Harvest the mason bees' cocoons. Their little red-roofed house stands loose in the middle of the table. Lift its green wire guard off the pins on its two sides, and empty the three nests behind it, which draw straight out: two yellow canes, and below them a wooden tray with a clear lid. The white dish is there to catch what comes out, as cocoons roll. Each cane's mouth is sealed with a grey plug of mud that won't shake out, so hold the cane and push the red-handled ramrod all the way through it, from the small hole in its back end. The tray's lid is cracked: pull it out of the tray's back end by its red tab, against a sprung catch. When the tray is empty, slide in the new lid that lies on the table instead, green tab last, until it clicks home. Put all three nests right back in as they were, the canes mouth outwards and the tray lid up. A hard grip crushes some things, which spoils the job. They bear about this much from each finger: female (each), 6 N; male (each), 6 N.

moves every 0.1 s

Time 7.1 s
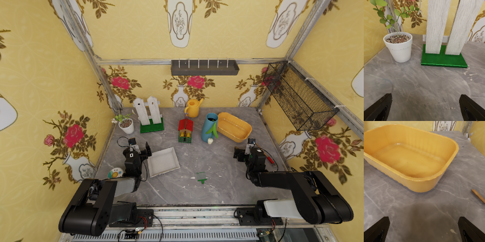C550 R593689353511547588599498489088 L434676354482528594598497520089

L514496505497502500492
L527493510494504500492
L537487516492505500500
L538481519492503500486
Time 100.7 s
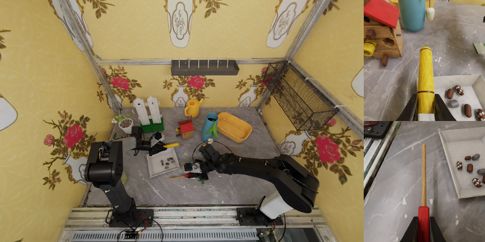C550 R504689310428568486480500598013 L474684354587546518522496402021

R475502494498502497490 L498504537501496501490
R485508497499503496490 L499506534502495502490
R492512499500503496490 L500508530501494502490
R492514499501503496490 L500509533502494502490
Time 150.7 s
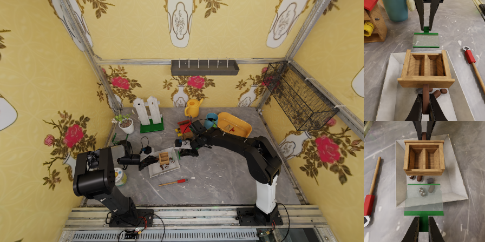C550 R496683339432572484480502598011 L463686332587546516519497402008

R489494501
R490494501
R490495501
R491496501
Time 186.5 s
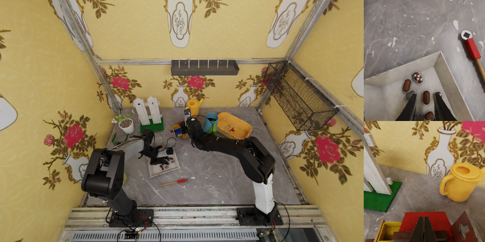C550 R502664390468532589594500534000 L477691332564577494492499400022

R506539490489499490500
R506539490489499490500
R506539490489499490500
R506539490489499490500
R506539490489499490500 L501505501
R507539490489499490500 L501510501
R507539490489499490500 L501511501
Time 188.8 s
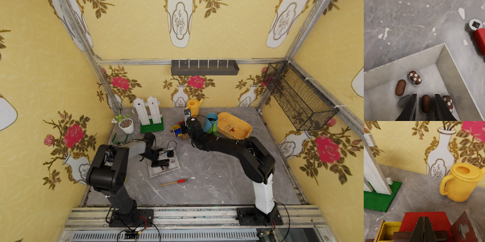C550 R502664390468532589594500534000 L478698332563577494492498400020

R506539490489499490500 L500500501500500500489
R506539490489499490500 L500499501500500500493
R506539490489499490500
R507539490489499490500
R506539490489499490500
R506539490489499490500 L500486501
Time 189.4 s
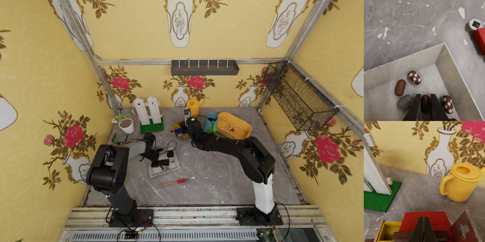C550 R502664390468532589594500534000 L478698331563577493492498400012

R506539490489499490500 L500473501
R506539490489499490500 L502457509501498499500
R506539490489499490500 L503445517503496499500
R506539490489499490500 L501445531504492497500
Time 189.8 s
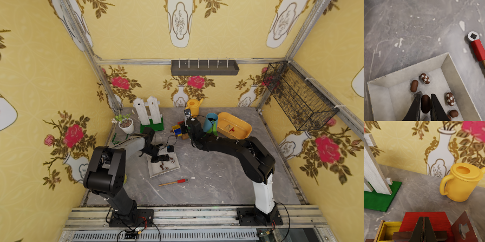C550 R502664390468532589594500534000 L478688337564577497494500400012

R506539490489499490500 L499452539504489496500
R507539490489499490500 L497464540502488495500
R506539490489499490500 L496472540500488493500
R506539490489499490500 L496481535498489493500
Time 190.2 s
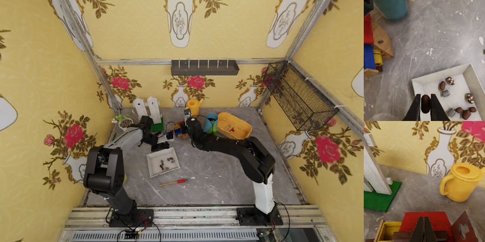C550 R502664390468532589594500534000 L478677350566575508505507400012

R506539490489499490500 L497483535498489491500
R506539490489499490500 L499481537499488490500
R506539490489499490500 L500479538500489490500
R506539490489499490500 L503479542500489490500
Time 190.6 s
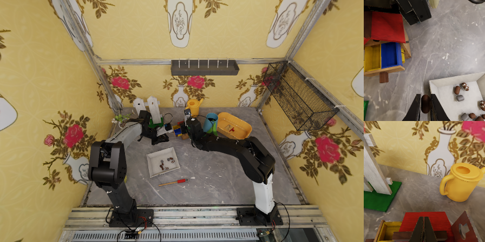C550 R502664390468532589594500534000 L477674361568572513516503401012

R506539490489499490500 L507479545501490490500
R506539490489499490500 L508481542501490490500
R506539490489499490500 L513482541500491492500
R507539490489499490500 L516483538499492493500
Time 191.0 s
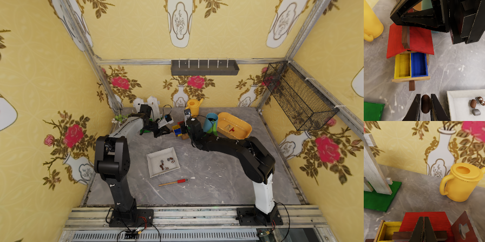C550 R502664390468532589594500534000 L479670373571568520526501404012

R506539490489499490500 L518484537500494494500
R506539490489499490500 L516488527500495495500
R506539490489499490500 L515493520500497496500
R506539490489499490500 L513496517500497497500
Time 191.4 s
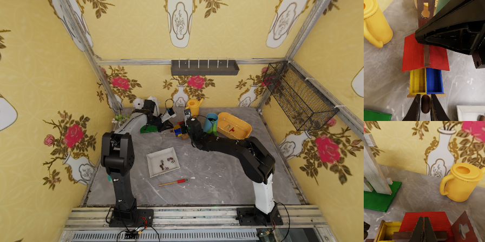C550 R502664390468532589594500534000 L484669381572566522531497405012

R506539490489499490500 L512497518501497498500
R506539490489499490500 L511497516
R506538490489499490500 L509497515502498500500
R506539490489499490500 L507496515503498500500
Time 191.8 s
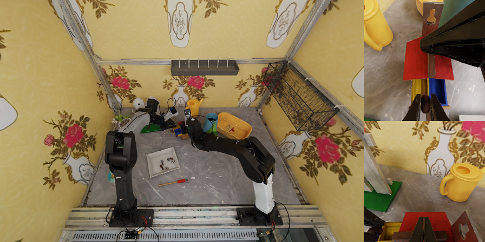C550 R502664390468532589594500534000 L487669383572566521532495406012

R506539490489499490500 L506496515503498500500
R506539490489499490500 L506498514503498500500
R506539490489499490500 L505498513503498500500
R506539490489499490500 L504497511503499500500
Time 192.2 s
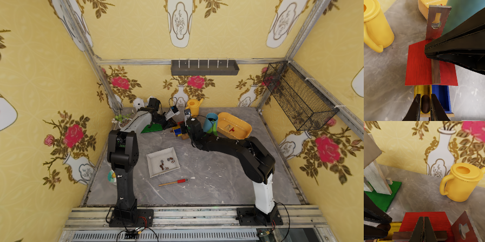C550 R502664390468532589594500534000 L489670385572566521533494406012

R506539490489499490500 L502496510504499500500
R506539490489499490500 L501495510504499500500
R507539490489499490500 L500496509504499500500
R507539490489499490500 L500495508504500500500
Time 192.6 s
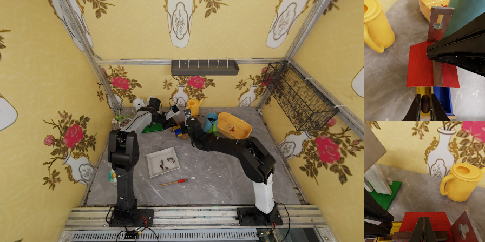C550 R502664390468532589594500534000 L489670386572566522534495406012

R506539490489499490500 L501496507504500500500
R506539490489499490500 L500497505
R506539490489499490500 L500499503
R506539490489499490500
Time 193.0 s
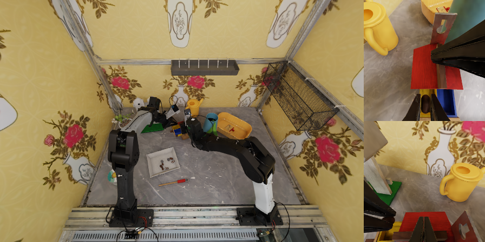C550 R502664390468532589594500534000 L489669387572565524534497406012

R506539490489499490500
R506539490489499490500
R506539490489499490500
R506539490489499490500 L501505500
R506539490489499490500 L501509500
R506539490489499490500 L501512500
R506539490489499490500 L501514499
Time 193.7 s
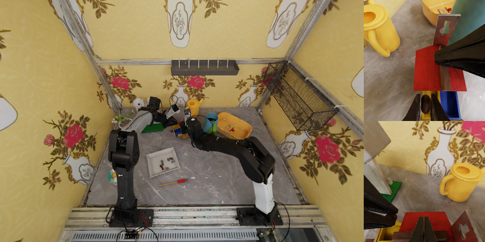C550 R502664390468532589594500534000 L490669389572565525534499406012

R506539490489499490500 L501517496
R506539490489499490500 L501519495497500501500
R506539490489499490500 L501520494497500501500
R506539490489499490500 L500518495497500501500
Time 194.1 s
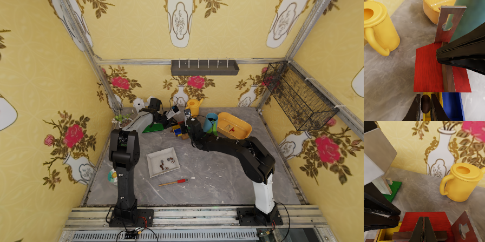C550 R502664390468532589594500534000 L490671389572565526534500406012

R506539490489499490500 L500515494
R506539490489499490500 L500512495
R507539490489499490500 L499511494
R507539490489499490500 L500510494
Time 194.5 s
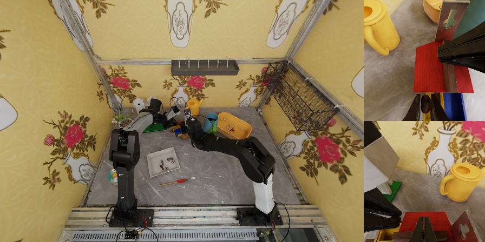C550 R502664390468532589594500534000 L490673389572565526534500406012

R506539490489499490500 L500510493497500500500
R506539490489499490500 L500508494
R506539490489499490500 L500504497
R506539490489499490500 L500500499
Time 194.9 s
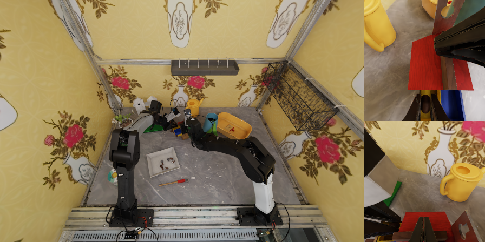C550 R502664390468532589594500534000 L490675388571566524534497406012

R506539490489499490500
R506539490489499490500
R506539490489499490500 L500499499500500500510
R506538490489499490500 L500499500500500500510
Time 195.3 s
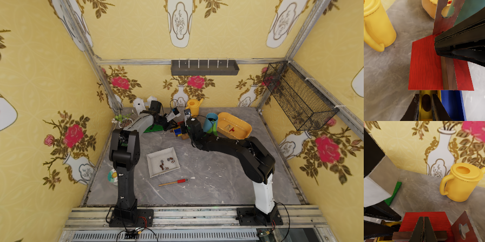C550 R502664390468532589594500534000 L490676388571566524534498406018

R506539490489499490500 L500498500500500500506
R506539490489499490500
R506539490489499490500
R506539490489499490500
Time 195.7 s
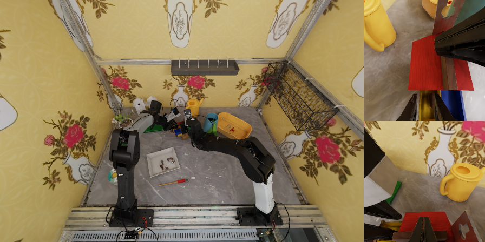C550 R502664390468532589594500534000 L490676388571566524534498406021

R506538490489499490500 L493486498
R507539490489499490500 L486473497500501501500
R506539490489499490500 L474471491500502505500
R506539490489499490500 L463470488501504508500
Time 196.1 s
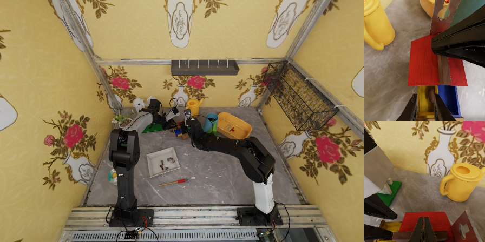C550 R502664390468532589594500534000 L487673386570568522533496406021

R506539490489499490500 L457477483501505509500
R507539490489499490500 L456483475501506511500
R506539490489499490500 L460486469502509512500
R506539490489499490500 L465488466502510512500
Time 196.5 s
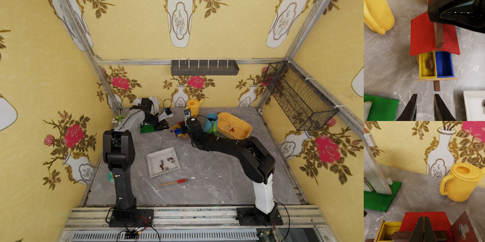C550 R502664390468532589594500534000 L475671382565574518529498404021

R506539490489499490500 L469495459501512513500
R506539490489499490500 L472502454500513514500
R506539490489499490500 L476504455499512513500
R506539490489499490500 L482504454500514514500
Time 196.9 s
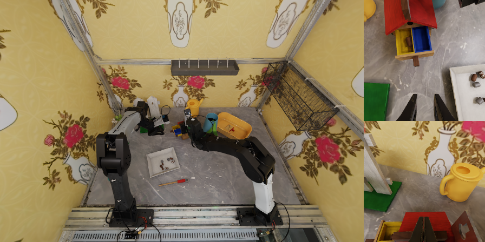C550 R502664390468532589594500534000 L469673370558581511518500402021

R506539490489499490500 L487505454501515514500
R506539490489499490500 L490503460501514512500
R506539490489499490500 L497505460501515512500
R506539490489499490500 L504507459501516513500
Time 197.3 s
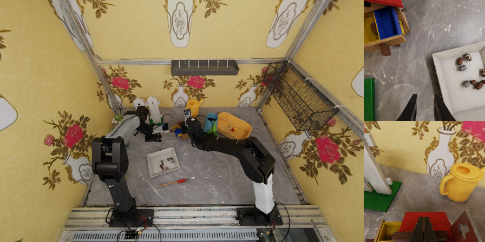C550 R502664390468532589594500534000 L466676359549587504505501400021

R506539490489499490500 L505507463500514511500
R506539490489499490500 L510507466501514512500
R506539490489499490500 L512508469501514512500
R506539490489499490500 L511509472501513511500
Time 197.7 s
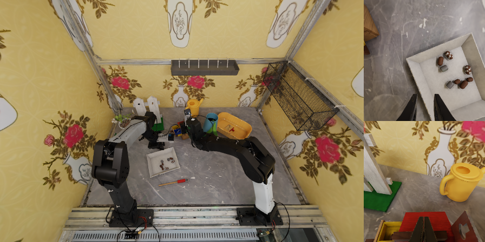C550 R502664390468532589594500534000 L470680349540591496492500400021

R506539490489499490500 L516509477502513510500
R506539490489499490500 L515509483502511509500
R506539490489499490500 L515508486502509508500
R506539490489499490500 L513507488502508507500
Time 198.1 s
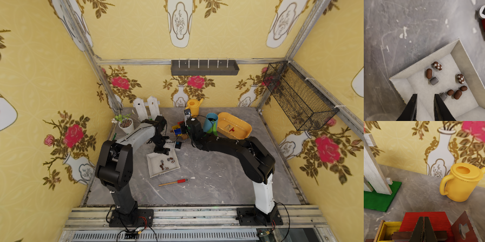C550 R502664390468532589594500534000 L478685343532594491478499403021

R506539490489499490500 L507505491501505506500
R507539490489499490500 L502507494501503505500
R506539490489499490500 L499509496500501504500
R506539490489499490500 L498511496499501504500
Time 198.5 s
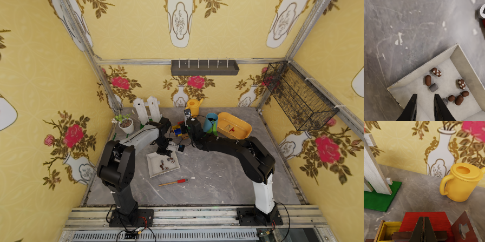C550 R502664390468532589594500534000 L481687341528596492472500404021

R506539490489499490500 L498511496499501504500
R506539490489499490500 L499512495498501504500
R506539490489499490500 L498514494497501504500
R506539490489499490500 L498515494497500504500
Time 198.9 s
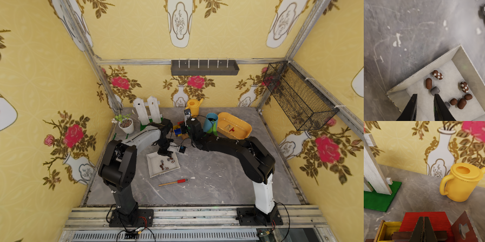C550 R502664390468532589594500534000 L482689341526596493471501404021

R506539490489499490500 L497512495497500503500
R506539490489499490500 L497508495498500502500
R506539490489499490500 L497505496498500502500
R507539490489499490500 L496504495498500502500
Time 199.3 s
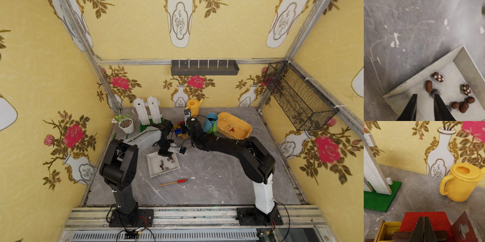C550 R502664390468532589594500534000 L482691341526596493470501404021

R507539490489499490500 L496504495497500502500
R506539490489499490500 L496504495497500502500
R506539490489499490500 L496504495497500502500
R506539490489499490500 L496503495498500502500
R506539490489499490500 L497502495
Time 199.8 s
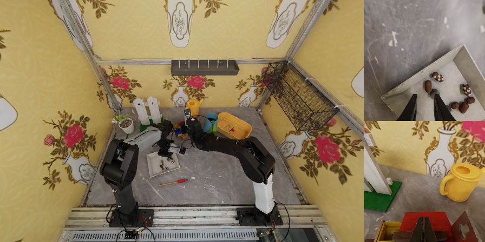C550 R502664390468532589594500534000 L481691341524597492470499404021

R506539490489499490500 L498501496
R506539490489499490500 L499499498
R506539490489499490500
R506539490489499490500
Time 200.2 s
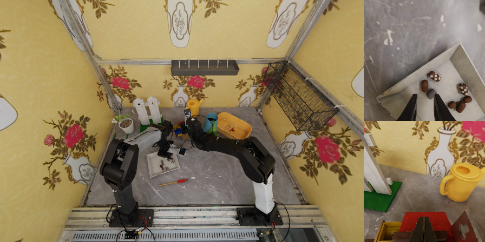C550 R502664390468532589594500534000 L481692340523597491470498404021

R506539490489499490500
R506539490489499490500
R506539490489499490500
R506539490489499490500 L501505501500498500500
R506539490489499490500 L501510501500496500500
R506539490489499490500 L501511501500496500500
R506539490489499490500 L502512502501497499500
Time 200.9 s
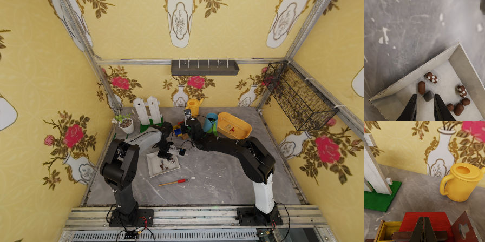C550 R502664390468532589594500534000 L480694339523597490473496404021

R506539490489499490500 L503511505
R506539490489499490500 L503512505
R506539490489499490500 L503512505
R506539490489499490500 L503512505
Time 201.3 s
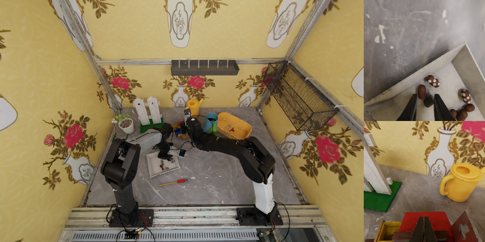C550 R502664390468532589594500534000 L480696339523597490474497404021

R507539490489499490500 L503512505
R506539490489499490500 L503508505
R506539490489499490500 L502506504
R506539490489499490500 L502504504
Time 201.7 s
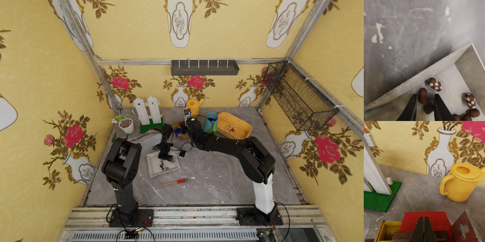C550 R502664390468532589594500534000 L481698339523597491474497404021

R506539490489499490500 L502503503
R506539490489499490500 L502503503
R506538490489499490500 L502503503
R506539490489499490500 L502503503
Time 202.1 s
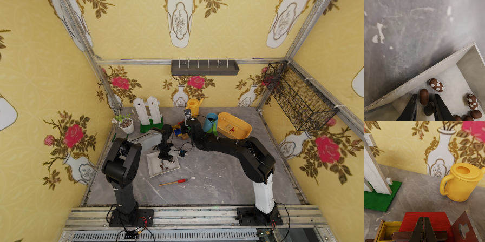C550 R502664390468532589594500534000 L481698339524597491474498404021

R506539490489499490500 L501502502
R506539490489499490500
R506539490489499490500
R507539490489499490500
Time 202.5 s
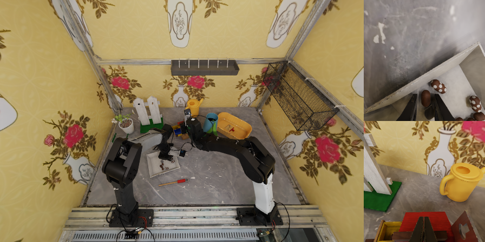C550 R502664390468532589594500534000 L481699340524597492474498403021

R506539490489499490500
R506539490489499490500 L500500499499500500490
R506539490489499490500 L501499499499500500490
R506539490489499490500 L500499500499500500494
